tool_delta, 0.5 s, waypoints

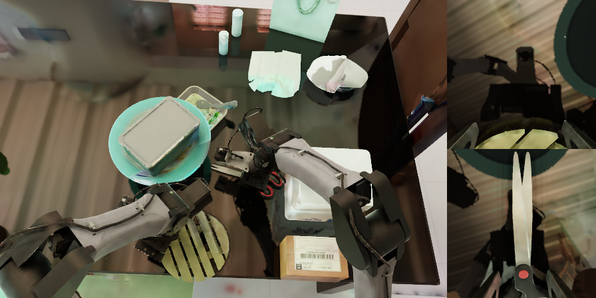R 89 888 355, -17 98 12, 31 -6 95, 51. L -138 884 204, -24 97 8, 46 4 89, 91. Camera 903, 2 90 44, 100 -2 0

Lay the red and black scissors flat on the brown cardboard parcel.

R500500500500500500499 L501502498498500500501
